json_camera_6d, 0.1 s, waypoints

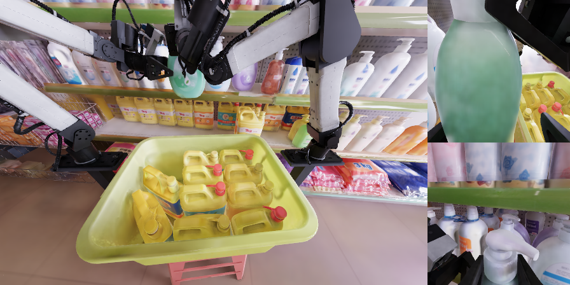R -100 -343 387, -26 -74 63, 96 -16 21, 35. L -145 -265 445, 98 20 5, -8 58 -81, 94. Camera 495, 2 -79 -61
{"right": {"position": [-0.100, -0.343, 0.387], "rotation": [0.052, -0.658, -0.751, 0.964, -0.164, 0.211], "gripper": 0.035}, "left": {"position": [-0.145, -0.265, 0.445], "rotation": [0.194, -0.789, -0.583, -0.081, 0.579, -0.811], "gripper": 0.094}}

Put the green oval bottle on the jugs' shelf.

{"right": {"position": [-0.099, -0.344, 0.386], "rotation": [0.047, -0.655, -0.755, 0.967, -0.161, 0.200], "gripper": 0.000}, "left": {"position": [-0.120, -0.277, 0.452], "rotation": [0.211, -0.782, -0.587, -0.039, 0.593, -0.804], "gripper": 0.094}}
